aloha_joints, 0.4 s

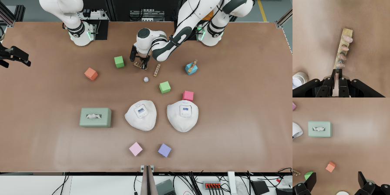R joints 0 3 -2 -78 3 79 -3, 545 -515 515, -3 4 -100, 4 -100 -4, 89. L joints -32 35 -33 -115 32 140 16, 269 -6 31, 0 2 -100, -98 20 0, 10. Camera 872 2 1065, -32 0 -95, 0 100 0
[-0.551, 0.610, -0.573, -2.004, 0.550, 2.451, 0.280, 0.11, 0.002, 0.047, -0.027, -1.366, 0.051, 1.385, -0.047, 1.00]

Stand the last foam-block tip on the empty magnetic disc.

[-0.569, 0.616, -0.556, -1.996, 0.547, 2.463, 0.282, 0.00, 0.002, 0.047, -0.027, -1.366, 0.051, 1.385, -0.047, 1.00]
